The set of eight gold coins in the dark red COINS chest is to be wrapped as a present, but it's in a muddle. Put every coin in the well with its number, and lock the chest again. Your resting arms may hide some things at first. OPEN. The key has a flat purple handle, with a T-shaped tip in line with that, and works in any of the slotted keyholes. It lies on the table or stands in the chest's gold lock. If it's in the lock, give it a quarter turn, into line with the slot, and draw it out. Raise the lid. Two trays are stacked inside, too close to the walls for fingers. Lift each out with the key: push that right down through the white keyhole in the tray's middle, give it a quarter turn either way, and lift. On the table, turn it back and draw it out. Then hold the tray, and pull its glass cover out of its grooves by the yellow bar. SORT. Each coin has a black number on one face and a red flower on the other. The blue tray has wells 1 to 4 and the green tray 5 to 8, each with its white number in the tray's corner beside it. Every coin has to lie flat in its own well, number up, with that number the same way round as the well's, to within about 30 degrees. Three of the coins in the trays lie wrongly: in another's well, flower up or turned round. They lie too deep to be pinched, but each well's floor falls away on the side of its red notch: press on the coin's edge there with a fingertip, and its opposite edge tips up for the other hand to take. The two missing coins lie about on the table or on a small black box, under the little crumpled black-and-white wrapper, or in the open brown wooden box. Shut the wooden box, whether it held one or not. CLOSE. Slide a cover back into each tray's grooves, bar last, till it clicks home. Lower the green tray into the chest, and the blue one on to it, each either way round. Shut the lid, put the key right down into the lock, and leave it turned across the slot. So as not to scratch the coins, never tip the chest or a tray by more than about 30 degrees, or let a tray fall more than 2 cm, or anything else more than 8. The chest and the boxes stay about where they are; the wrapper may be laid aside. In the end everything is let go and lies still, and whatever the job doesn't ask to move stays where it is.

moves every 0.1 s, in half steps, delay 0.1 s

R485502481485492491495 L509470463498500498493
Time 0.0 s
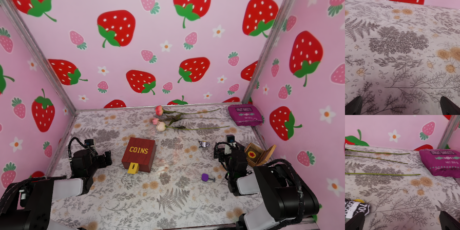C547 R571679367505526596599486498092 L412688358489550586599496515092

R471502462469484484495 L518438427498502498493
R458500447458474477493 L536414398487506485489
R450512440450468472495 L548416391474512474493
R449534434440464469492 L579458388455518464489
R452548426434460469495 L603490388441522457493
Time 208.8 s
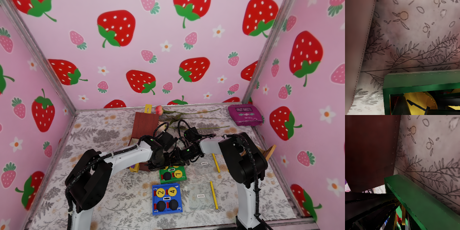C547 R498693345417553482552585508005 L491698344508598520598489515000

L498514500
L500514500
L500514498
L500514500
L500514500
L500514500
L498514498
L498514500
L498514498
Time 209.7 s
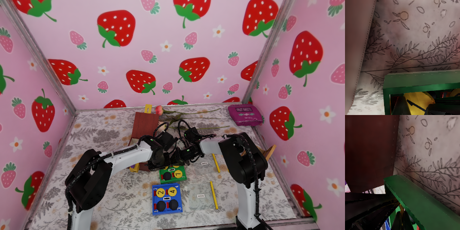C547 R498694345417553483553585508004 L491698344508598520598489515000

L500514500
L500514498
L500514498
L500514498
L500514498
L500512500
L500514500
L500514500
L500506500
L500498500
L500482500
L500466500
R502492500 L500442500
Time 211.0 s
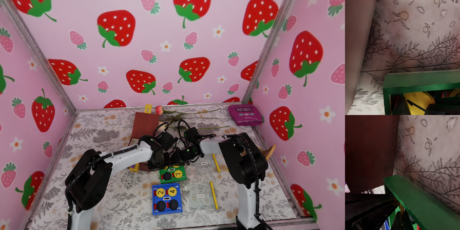C547 R498694345417554483553584508004 L491698344507598520598490515000

R504484500 L500420502
R504478500 L494400504
R506472500 L484386501
R506472500 L480404496
R510448503 L467394463500516502500
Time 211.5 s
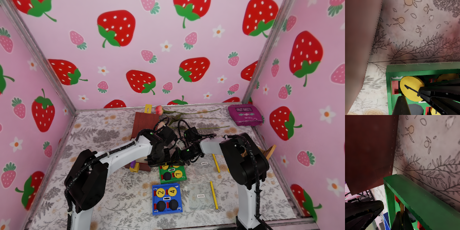C547 R499693345419556483556583508004 L490687344506598518598491516000

R515424507499498508498 L457390429498530506500
R509428483501498508498 L451400410495538508500
R501444460503500510498 L447420402495538510500
R497470438501502510498 L447446402491538511500
R496488452499502508498 L463468427493530510500
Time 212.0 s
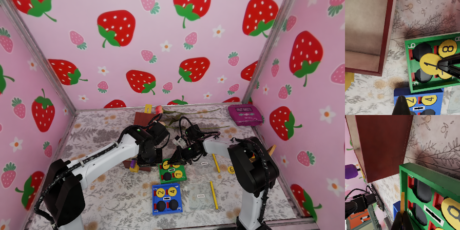C547 R501686336419556482556582506004 L481674330505599513600496498000

R489488459501504508498 L459476433493528508500
R487482465507506511498 L453480430496530506500
R486480451507506511498 L444482419494532506500
R484478467507504511498 L459476439498526502500
R482478473507506511498 L454482448498528502500
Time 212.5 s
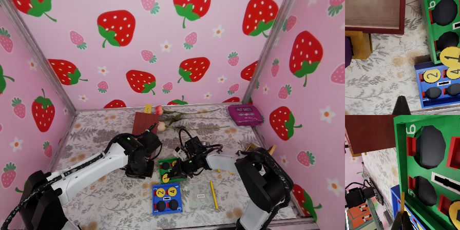C547 R499687324420557483557582505004 L472674318502600508599499483000

R482482469507508511498 L446492452496530502500
R484484451505508510498 L430500444494534504500
R484480469505506510498 L445492462496526502500
R482480473505508510498 L442494467496528502500
R482480475507508511498 L440500469496530502500
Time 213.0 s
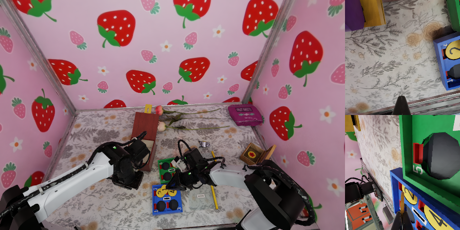C547 R498687314419557485558582503004 L463675311501600504595500469000

R483484461507508511498 L431506465494530502500
R482482469505508512498 L440500467496528500500
R481484483507508513498 L465492479500522500500
R481486492507508513498 L483488487500516500500
R480488494507506513498 L495488492500510500500
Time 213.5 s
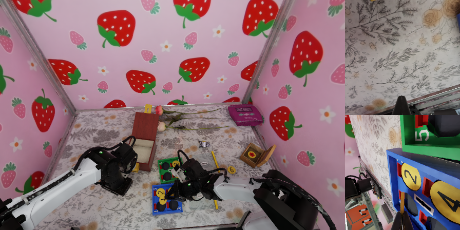C547 R497690303420558487558581502004 L453678307500600500590500457000

R482486497507506513498 L494488494500506500500
R484484501507506513498 L494488494
R484482503507504515498 L494488494
R482480503507504515498 L494488496
R482482501507502513498 L496488498
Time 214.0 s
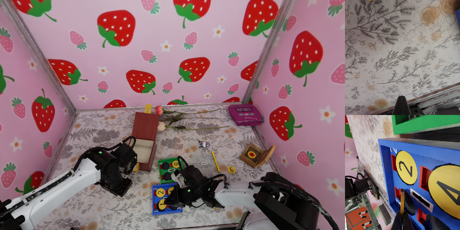C547 R497692299419558489559581501004 L452677306500600500589500455000

R482482501507502513498 L498492500
R483478507507502513498 L502494502
R485478511507502513498 L502496504
R487476513505500512498 L504496504
R487478511505500512498 L504496504
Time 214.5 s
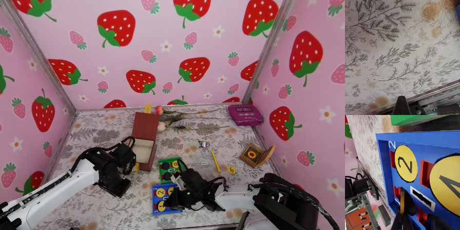C547 R497692298419558490559581501004 L452677306499600500589500455000

R487476511505500512498 L504498504
R487476511505500512498
R489480509505500512498
R491484507503498508498
R496490504502498506498
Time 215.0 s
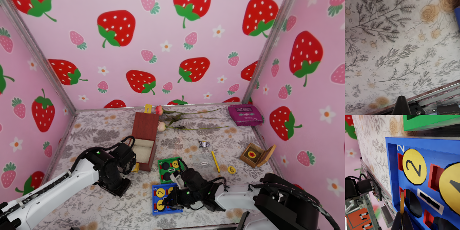C547 R495690299417555491555584503004 L452676306500600500589500455000

R498494500
hold
hold
hold
hold
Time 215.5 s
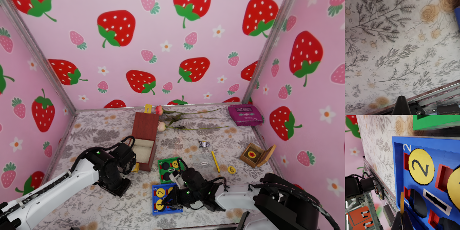C547 R495689299416554490554584503004 L452676306500600500589500455000

R500508502
R502514500
R502518500
R504526498
R504530496
R504528496
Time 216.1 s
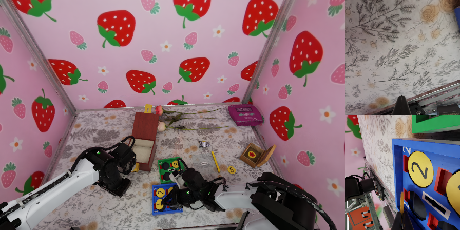C547 R495691299416553491553585504004 L452676306500600500589500455000

R504522496
R502514498
R502514498
R502514498
R502514498
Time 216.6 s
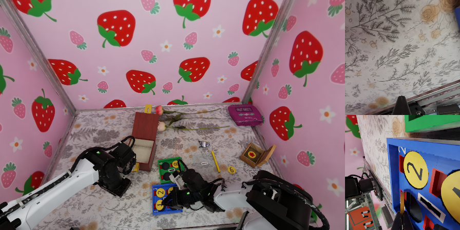C547 R494691299415552491552585504003 L452676306500600500589500455000

R504514498
R506514496
R506514496498500494498
R506512496498500494498
R506512498498502494498
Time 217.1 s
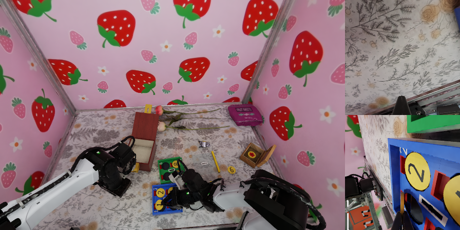C547 R494691299415552491551586505003 L452676306500600500589500455000

R508512499498502494498
R508512499498502494498
R508512499496502494498
R506512496496502494498
R510508497496502494498
R514506495496502494498
R516508497496502494498
R512510495
R510510497
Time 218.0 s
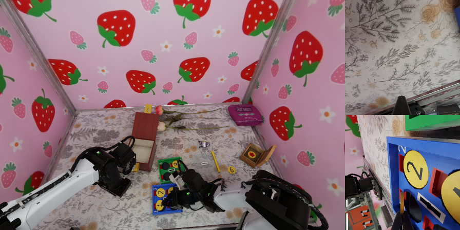C547 R496693299417555491555584503003 L452676306500600500589500455000

hold
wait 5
R500496500500500502514
R500496500500500502509
R498496500502500502506
R496492502
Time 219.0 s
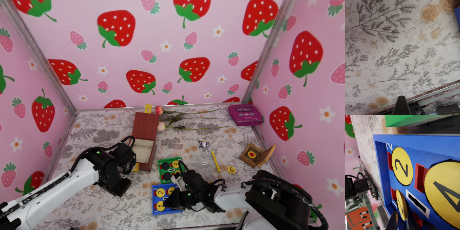C547 R497694298417555490555583503012 L452676306500600500589500455000

R502486504
R508482505
R516478505
R516474503504498506500
R518450501504496506500
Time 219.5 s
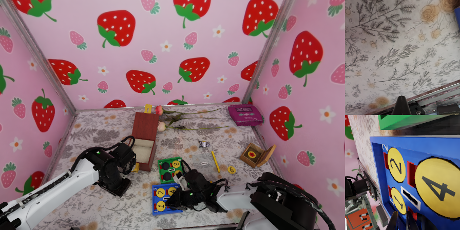C547 R501693300418557493557582501012 L452676306500600500589500455000

R520428500501494508500
R512436497501492508500
R498454496502492506500
R490478493500490504500
R488480497502492506500
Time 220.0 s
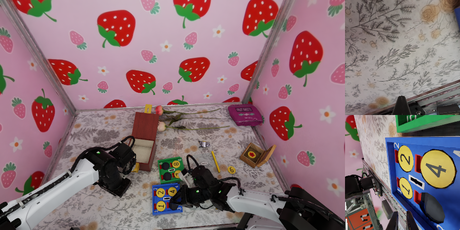C547 R505688299418557492557582501012 L452676306500600500589500455000

R484474501503492508500
R482470505505494510500
R482474505505494510500
R488480503503496508500
R492488501504498506500
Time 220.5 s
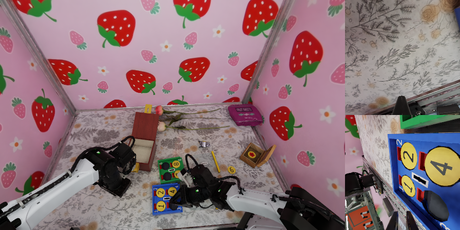C547 R503685299417555490555583502012 L452676306500600500589500455000

R494492504
R496494504
R498496504
hold
hold
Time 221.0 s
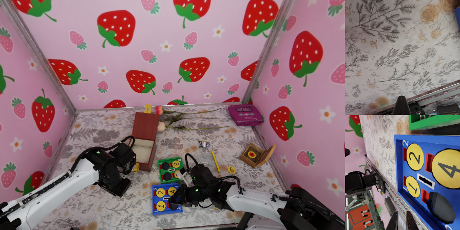C547 R503684300416553491553584504012 L452676306500600500589500455000

hold
hold
R537504519479516484504
R571504538460530469500
R602506550445544456508
R617514539436548449506
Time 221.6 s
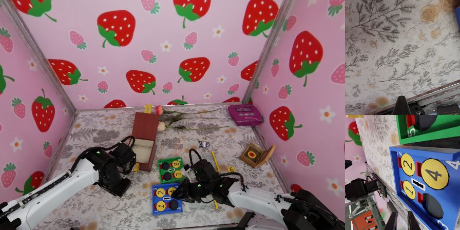C547 R509682309419559498558580488018 L452676306500600500589500455000

R627530518428550446508
R632536508424552444505
R632538508426558444507
R632534508428560444505
R630528508434566445508
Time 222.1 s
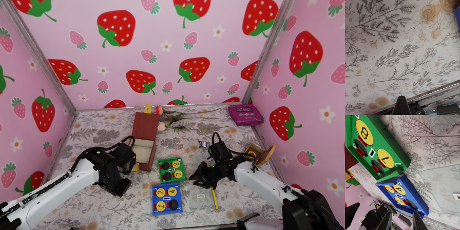C547 R530683322437577502562552441030 L452676306500600500589500455000

R630526510436570445506
R630524510440576447508
R632522510444580448505
R632522510450584448508
R629518512452586448505
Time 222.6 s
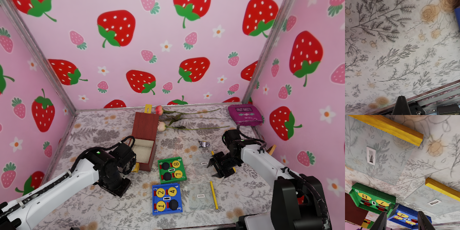C547 R553684335461592506535520408042 L452676306500600500589500455000

R627518514458588451508
R627516516462590451505
R616534507470592452508
R606552502474594452505
R573548486477570464500
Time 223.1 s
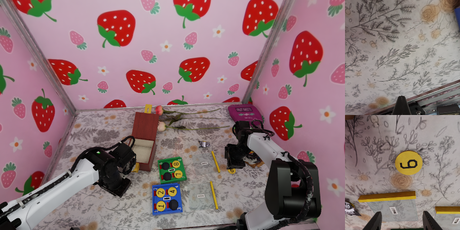C547 R574689345490599507482505402054 L452676306500600500589500455000

R548534480482546475500
R528518472485526483500
R521512467485516489500
R517512463483512491500
R515514461483510493500
